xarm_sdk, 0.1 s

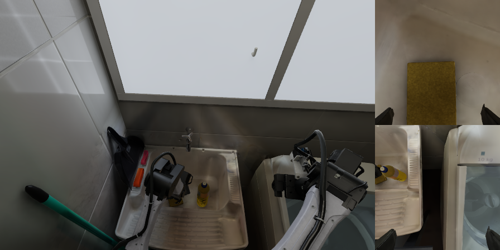R 221 -319 558, 48 -3 -88, -5 -100 1, 92. L 411 83 86, 45 17 -88, 35 -94 0, 91. Camera -75 -8 1119, 70 4 -71, 6 -100 1
right.set_servo_cartesian([221.2, -319.2, 558.4, 179.2, -28.5, -2.3])
right.set_gripper_position(850)
left.set_servo_cartesian([411.0, 83.4, 86.2, -179.9, -28.8, 20.4])
left.set_gripper_position(842)

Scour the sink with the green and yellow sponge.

right.set_servo_cartesian([221.1, -319.1, 558.2, 179.2, -28.6, -2.3])
left.set_servo_cartesian([406.4, 92.3, 66.1, -179.7, -28.5, 21.2])
left.set_gripper_position(844)
